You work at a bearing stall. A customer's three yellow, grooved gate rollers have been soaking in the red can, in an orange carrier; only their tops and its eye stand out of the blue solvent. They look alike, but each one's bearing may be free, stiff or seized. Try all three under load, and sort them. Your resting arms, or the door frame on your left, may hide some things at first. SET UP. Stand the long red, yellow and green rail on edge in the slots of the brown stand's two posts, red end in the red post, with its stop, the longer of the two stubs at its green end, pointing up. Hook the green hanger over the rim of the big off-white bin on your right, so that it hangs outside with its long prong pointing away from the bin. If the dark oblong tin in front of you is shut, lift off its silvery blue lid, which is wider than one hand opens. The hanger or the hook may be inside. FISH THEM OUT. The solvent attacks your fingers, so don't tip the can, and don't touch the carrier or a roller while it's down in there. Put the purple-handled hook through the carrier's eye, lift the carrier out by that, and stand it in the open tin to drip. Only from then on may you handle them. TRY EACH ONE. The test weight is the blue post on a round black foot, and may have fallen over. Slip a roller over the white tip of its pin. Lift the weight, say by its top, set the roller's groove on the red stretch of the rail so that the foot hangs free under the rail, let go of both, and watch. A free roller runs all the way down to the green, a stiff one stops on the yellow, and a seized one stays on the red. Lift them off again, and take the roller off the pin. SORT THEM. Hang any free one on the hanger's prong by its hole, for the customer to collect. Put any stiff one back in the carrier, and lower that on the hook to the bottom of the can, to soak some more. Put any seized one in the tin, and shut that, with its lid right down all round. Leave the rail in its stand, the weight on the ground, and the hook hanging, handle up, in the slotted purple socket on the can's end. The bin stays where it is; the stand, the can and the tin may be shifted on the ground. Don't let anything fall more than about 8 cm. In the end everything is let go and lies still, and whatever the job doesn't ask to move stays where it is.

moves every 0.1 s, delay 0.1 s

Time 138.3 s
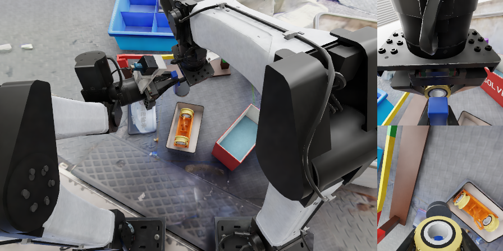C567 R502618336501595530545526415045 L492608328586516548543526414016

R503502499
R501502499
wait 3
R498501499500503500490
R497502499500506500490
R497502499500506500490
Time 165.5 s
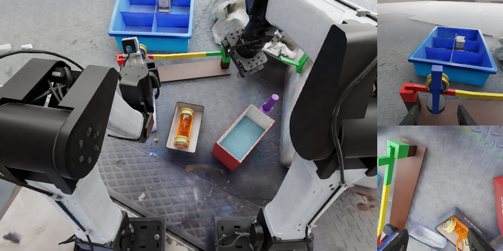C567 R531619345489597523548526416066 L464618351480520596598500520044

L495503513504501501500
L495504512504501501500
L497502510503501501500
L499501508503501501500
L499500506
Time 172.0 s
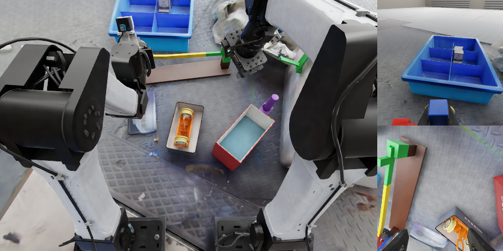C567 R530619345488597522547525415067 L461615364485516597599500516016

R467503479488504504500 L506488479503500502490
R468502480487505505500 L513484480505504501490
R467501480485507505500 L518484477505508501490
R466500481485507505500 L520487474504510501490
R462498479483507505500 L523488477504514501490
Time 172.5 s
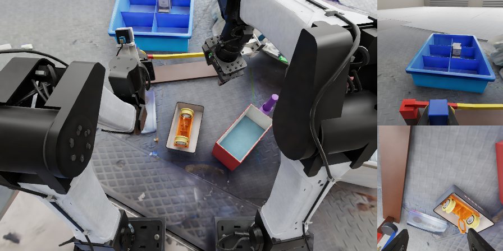C567 R517620338485598510543516411067 L462613354487516598599502513016

R459497477481507505500 L525489481504518500490
R468497480483507504500 L522491486503516500490
R482499489487505502500 L525494486502520500490
R495501498490504501500 L526496484500522500490
R500502502493503500500 L528495481500526500490
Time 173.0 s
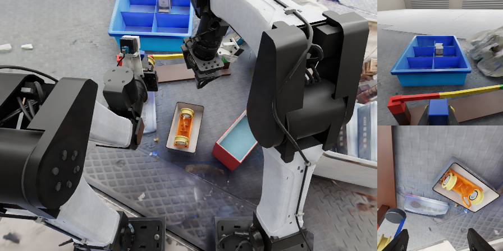C567 R503618335480598497539505408067 L469611346505515599600502495016

R503503500494502500500 L530493480501528500490
R504502495495502500500 L531492481501530500490
R503501495496502500500 L531493481500531500490
R503500496496501500500 L531491481500531500490
R502500496496501500500 L531490481500531500490
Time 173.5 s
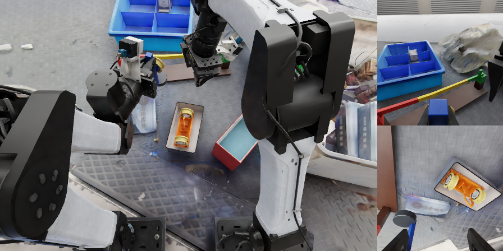C567 R503619336480598495538503407067 L476606341534511593594503466016

R502500496496501500500 L531492480500532500490
R502501496497501500500 L530493479499532500490
R502502497 L527500482497532500490
R501501498 L524506483495530500490
L519509487495524499490
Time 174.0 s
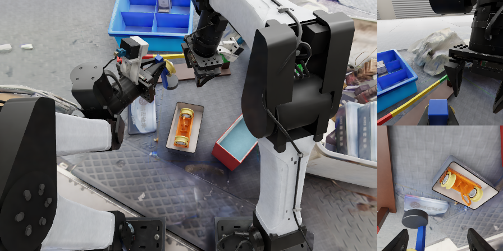C567 R503619335480598493537501407067 L484601334565508575575505434016

L517514487494523499490
L516517488494522499490
L514518489493521499490
L513518490494520499490
L512520491494520499490
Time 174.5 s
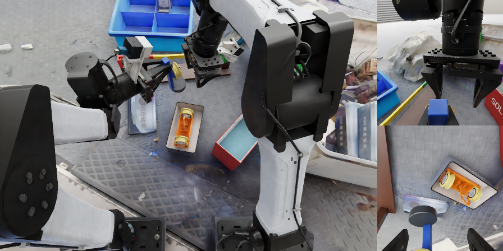C567 R503619335480598492537500407067 L488601332579507561560507420016

L511522492493519499490
L509522492492517499490
L507519492492513499490
L505516492492509498490
L504516493491506498490
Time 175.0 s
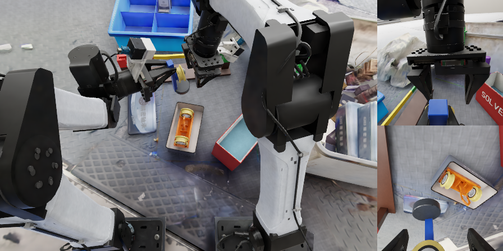C567 R503619335480598492537500407067 L490603331588507547546510412016

L503516494490505498490
L503516495490505498490
L502514496491504498490
L502510497493502498490
L501505497496501499490
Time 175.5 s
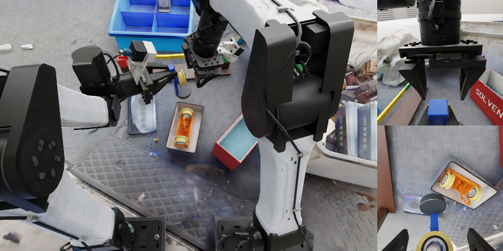C567 R503619335480598492537500407067 L491607330590509543543504410016

L501501498
hold
hold
hold
hold
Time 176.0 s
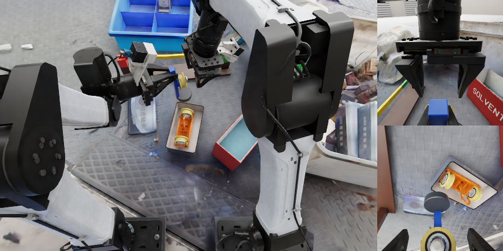C567 R503619335480598492537500407067 L491607330590509543543502410016

R500503502502503501500
R500505503503506501500
R500504502503505501500
R499496504504504502500
R499490506505502502500
R499488504504501502500
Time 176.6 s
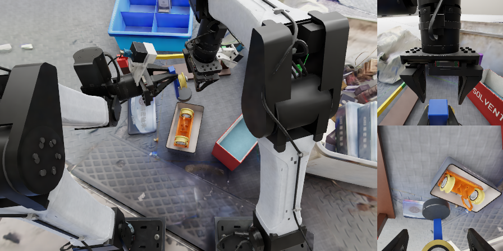C567 R503623335480598493532500405067 L491607330590509543543502410016

R500488502503501501500
R500488501503501501500
R500489501503501501500
R500490501503500501500
R500493501
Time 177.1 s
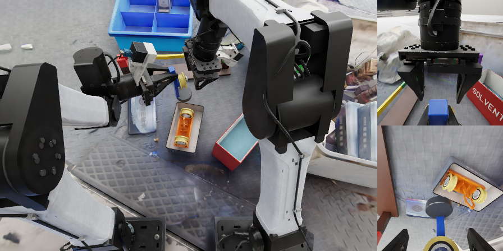C567 R503621335479598495532502405067 L491607330590509543543502410016

hold
R501502500
R501503499
R501503499
R500502499
hold
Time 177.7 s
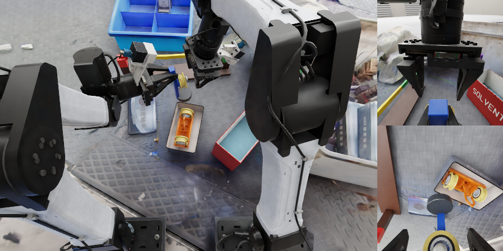C567 R503620336479598496531503405067 L491607330590509543543502410016

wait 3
R492501497500497500500
R485501494500496500500
R485501494500496500500
R482501493500495500500
R483501493500495500500
R487501494500496500500
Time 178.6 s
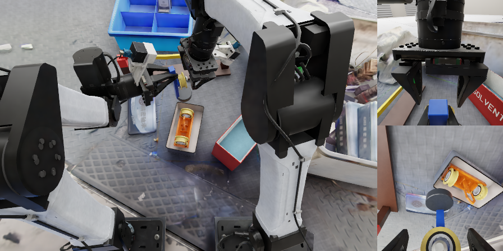C567 R499620334479598495535503406067 L491607330590509543543503410016

R489501495500497500500
R490501495500497500500
R489501495499497500500
R489501494499496500500
R491501495
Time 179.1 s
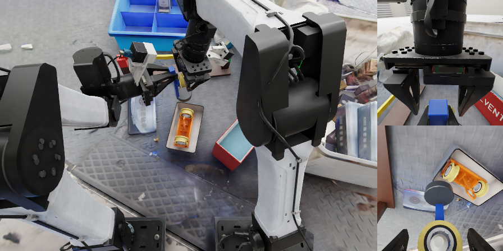C567 R496620332479598495538503408067 L491607330590509543543503410016

R494501497
R496501498
R497501498
R497501498
R497501498
R497501498500499500465
R498501498500499500465
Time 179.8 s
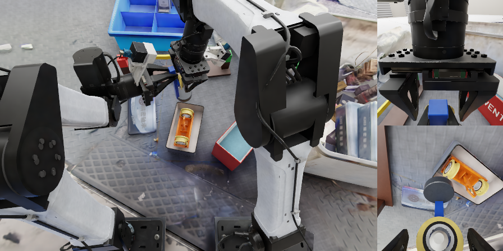C567 R495620332479598494540503408059 L491607330590509543543503410016

R499501499499500500481
R499501499499500500486
R499501499500500500486
R499501499500500500486
R499498499
R500496499
R500496499
R500496499
R500496499
R500496499
R500497500
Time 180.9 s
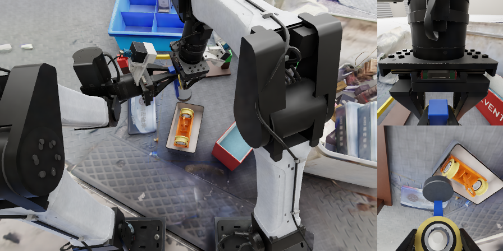C567 R495620331479598494540503408046 L491607330590509543543503410016

R499497500
R499498501
R499498501
hold
hold
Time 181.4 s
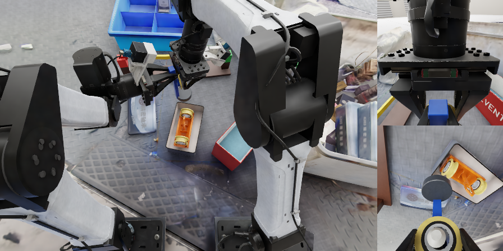C567 R495619331479598494540503408046 L491607330590509543543503410016

hold
R502499502
R505499504500502500490
R507499505
R510500506500503500490
R509502503
R511503504499503500490
R514503505499504499490
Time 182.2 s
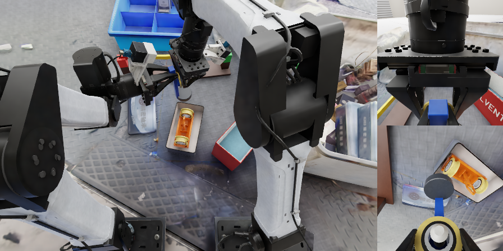C567 R495618332479598495540504408046 L491607330590509543543503410016

R516503505499504499490
R517504506499505499490
R518504507500505498490
R520504508500505498490
R520504508500505497490 L499502500
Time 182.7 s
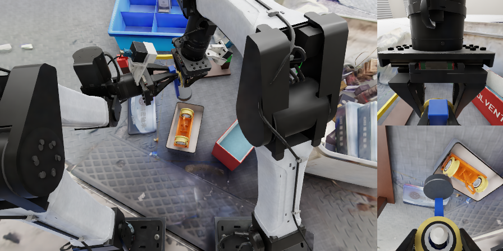C567 R495618332476597494538503408046 L491606330590509543543504410016

R523504509501505497490 L499502500
R525505510501506496490 L499503501
R527505511501506496490 L498503501
R500500500500500500490 L498503501
R500500500 L498503501
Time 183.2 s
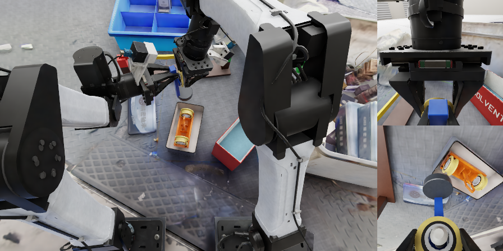C567 R496618332474596492537503407046 L492606329590508542542504409016

L498503501
R504500502 L498503501
R505500503 L499503502
R505500503 L499503502
R505500503 L499503502
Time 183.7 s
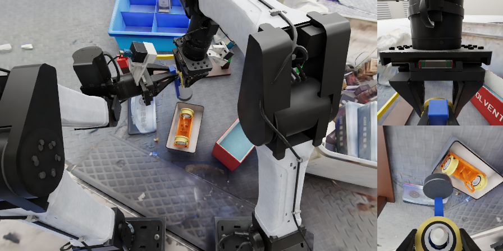C567 R496618332475596492537503407046 L492606329590509542542504409016

R506500503500502500490 L499503501
R508500504 L499503501
R511500505500503500490 L499503501
R511500505500503500490 L499503501
R513500506500504500490 L499503501
R516500507500504499490 L500503500
R518500508500505499490 L500503500
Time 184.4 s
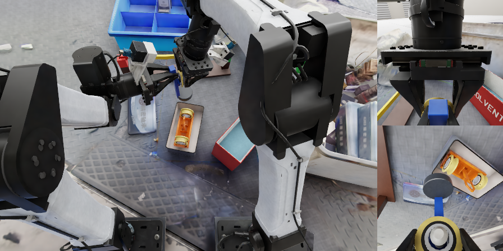C567 R496617332473596492536503407046 L492606329591508542541504409016

R520501509501505498490 L500503500
R522501510501506498490 L500503500
R525501511501506497490 L499503500
R525501511501506497490 L499504500
R521500509501505497490 L500503499
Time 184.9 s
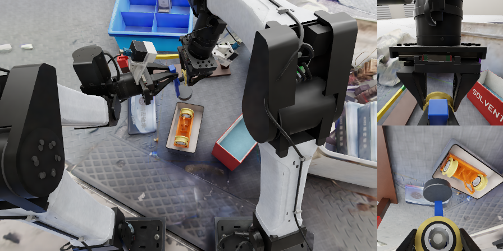C567 R501618334473596493532502405046 L491606330590509543543503410016

R514499506501503498490 L500502498
R510501503500502499490 L504495497503503499490
R509501502 L504491498505504499490
R507501501 L504490498506504499490
R505501500 L504491498505504499490
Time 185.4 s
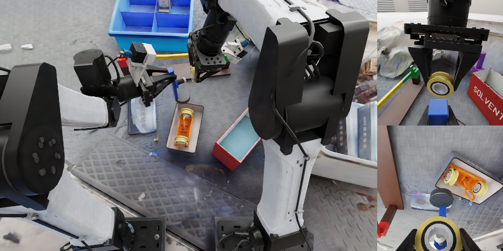C567 R504617336473596495529503404046 L490609330589511545545499411016

R503501499 L504493498504503499490
R502501499 L503495498502503499490
R502501499 L501497499
R502501499
R502501500
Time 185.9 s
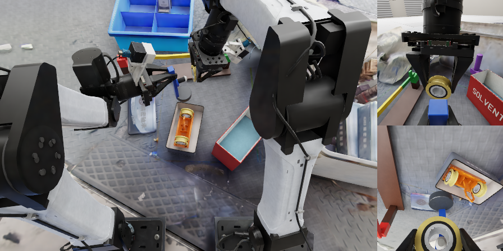C567 R505617336474596495529503404046 L491607330590509543543502410016

R502501500
L500500502
L500500502
L500500502
hold
hold
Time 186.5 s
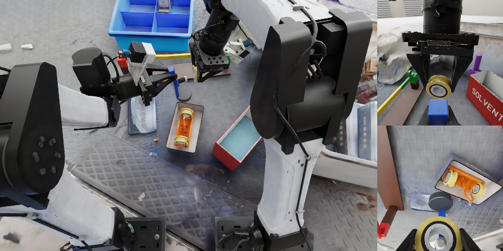C567 R505617336474596495529503404046 L491607330590509542542502409016

hold
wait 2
R498502493502493498490 L489496508497492504490
R497502485503484496490 L477491515494484506490
R498502481504477495490 L470484518491479509490
R498497481506473496490 L466476518491477510490
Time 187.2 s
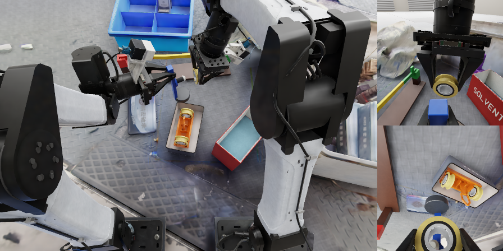C567 R506620333477597491538501407046 L488606332586515549550496414016

R498492483507471497490 L466474518488476510490
R499491484508470497490 L467478515484476508490
R500493484507470497490 L467481513481476508490
R500495483506470497490 L466482512480476508490
R500496484505470497490 L465480510481475508490
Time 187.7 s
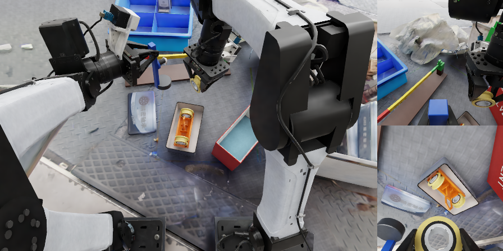C567 R506619328483598491564504424046 L478596339570530565570492429016

R500496484505470497490 L465479507481475508490
R500496485505471497490 L464484503481475508490
R500497485505471497490 L462488501480475508490
R499498487505471497490 L460493498480475508490
R499499488505470498490 L459496496480475508490
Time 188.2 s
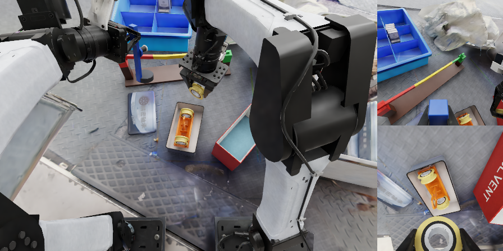C567 R507620322491599489588503453046 L467588344545553572588486455016

R499500490505470498490 L458497492480475508490
R499501490505470498490 L458498489480475508490
R499501492505471498490 L457500485480475509490
R499502492504471498490 L456501482480474509490
R498503493504471498490 L455503478480475509490
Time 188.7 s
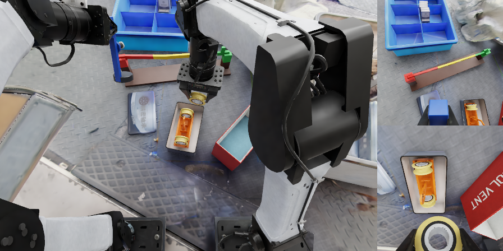C567 R507622319497599488599501487046 L454584342520570568598489483016

R499504492504471498490 L454503475480475509490
R499505493503470498490 L456503473481476509490
R499505494503470498490 L458502471481477509490
R498506496503470498490 L472500482486483507490
R499509495502471498490 L484498493490489505490
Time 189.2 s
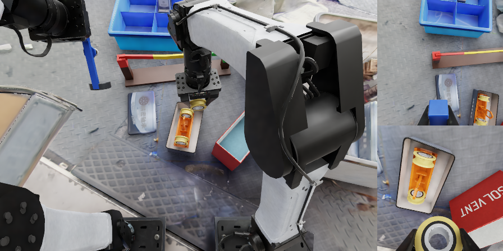C567 R507625316504599488598498518046 L443582337499582557600496507016

R499512495500471497490 L492499497494493504490
R499515495499471497490 L494500497495495503490
R500519495498470497490 L496501495496497503490
R500526492496470496490 L496500495497497502490
R501527492495471496490 L495501495498498503490
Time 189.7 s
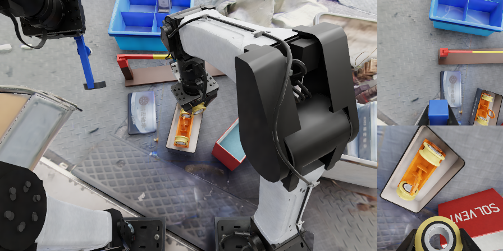C567 R507629315511599490585496553046 L441581338495585552599498514016

R500526493495471496490 L495500495498498503490
R500523493495471496490 L495500495498498503490
R500521493495471496490 L496500495498498502490
R500521493495471496490 L497500496498498502490
R501522492494471496490 L497499497
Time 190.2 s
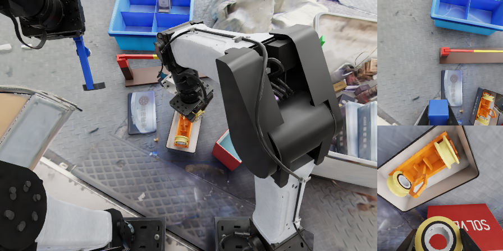C567 R507635314518598490564496576046 L440582337493586551599499515016

R502523492494471495490 L498499498
R502523491494471495490
R501521491494471496490
R501519492493471496490
R500518495495478497490
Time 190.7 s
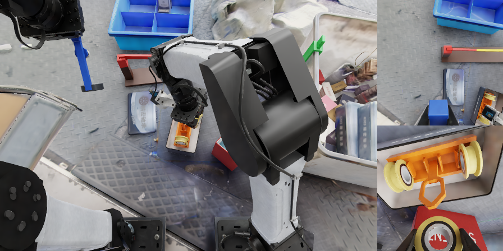C567 R507640312524597492535499594046 L440582337492586550599500516016

R501518496496484498490
R501518495497489498490
R501518495497491498490
R500518495497492498490
R500516494497494498490
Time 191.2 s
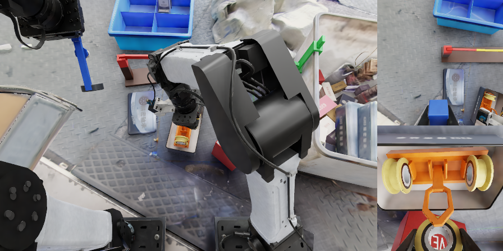C567 R506644314526596495518501598046 L440582337492586550599500516016

R501513493497495498490
R502510492498497499490
R502509492498498499490
R503509492498498498490
R502507492
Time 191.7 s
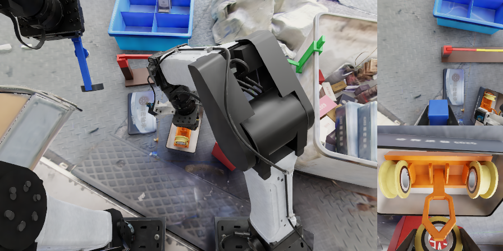C567 R506646313527596495515501599046 L440582337492586550599500516016

R501506493
R501505495
R501503498
R501502499
hold
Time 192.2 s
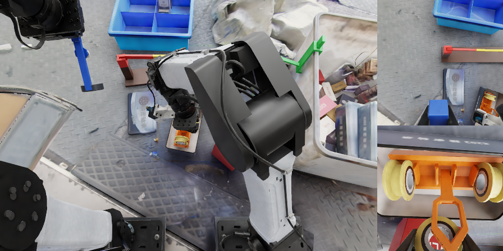C567 R506647312528596494513502599046 L440582337492586550599500516016

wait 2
R501508500
R502514499
R502515499
R500514501
R498510505
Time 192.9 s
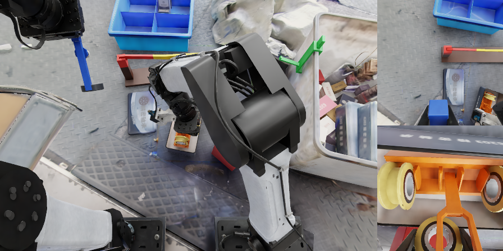C567 R507652311529595493513504599046 L440582337492586550599500516016

R498509506
R498509504
R499508504
R499508503
R499507502
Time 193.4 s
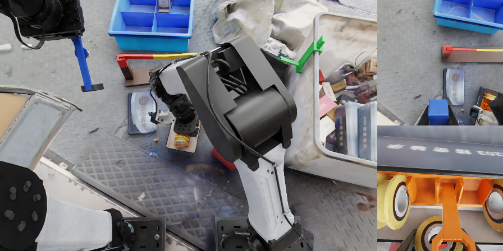C567 R506655312529596493513503599046 L440582337492586550599500516016

R500505501
R500502501
hold
hold
hold
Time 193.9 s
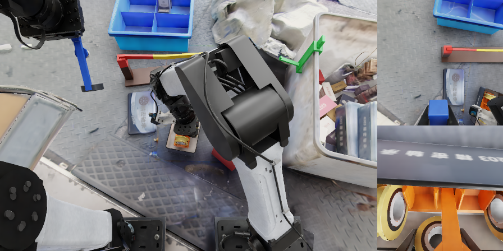C567 R506657312528596494513503599046 L440582337492586550599500516016

R500500501500500501514
R500499501500500501511
R500499501500500501509
hold
hold
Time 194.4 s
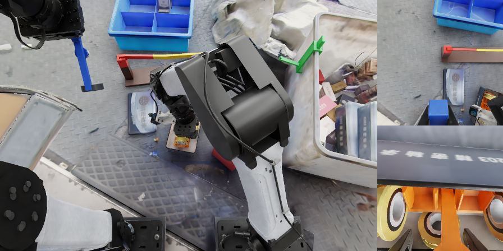C567 R506657312528596494513503599057 L440582337492586550599500516016

hold
R498475498502500501500
R498450497503500502500
R496439494503505503500
R493436493503511504500
R490459495502518504500
R489482496501524503500
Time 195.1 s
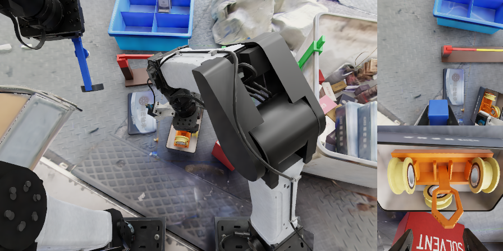C567 R505642312525597497517499599057 L440582337492586550599500516016

R491496493501527503500
R491501492502529504500
R491502492503530504500
R491503492503531504500
R490502493504531505500
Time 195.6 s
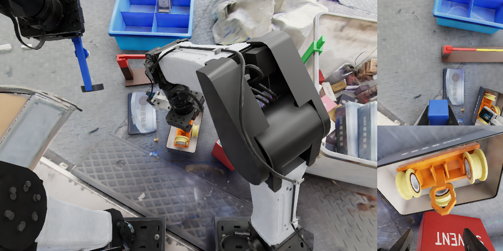C567 R503641310520598492549497587057 L440582337492586550599500516016

R489501495505531505500
R488500495505531506500
R486497497506531506500
R485496498507531506500
R485493499508531507500
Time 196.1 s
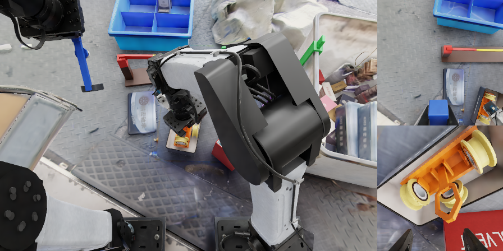C567 R502644306516598489573496568057 L440582337492586550599500516016

R485492500508531507500
R485492501508531507500
R484493502508531507500
R485493501508531507500
R485493501508531507500
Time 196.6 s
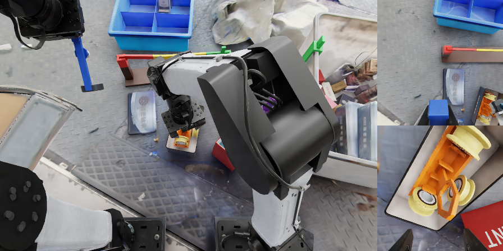C567 R499645303508599491594496535057 L440582337492586550599500516016

R486492501509531507500
R487494502509531506500
R488495502508531505500
R489499504507525504500
R491502505506519504500
